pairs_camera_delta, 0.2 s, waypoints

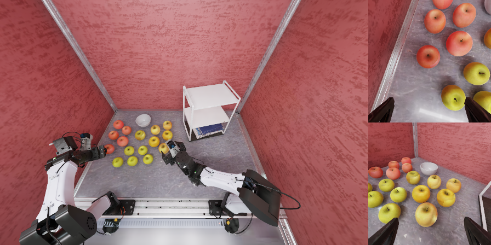R -87 147 688, -59 -43 68, 77 -54 33, 91. L -507 174 678, -17 9 98, 96 -19 18, 90. Camera 799, 1 -64 -77

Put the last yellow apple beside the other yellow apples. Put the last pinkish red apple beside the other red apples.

R: position x=+0 y=+2 z=+4 rotation rx=-0.4 ry=+0.4 rz=-0.2 grip=+1 | L: position x=+1 y=+4 z=+3 rotation rx=-0.5 ry=+0.6 rz=-0.2 grip=+1
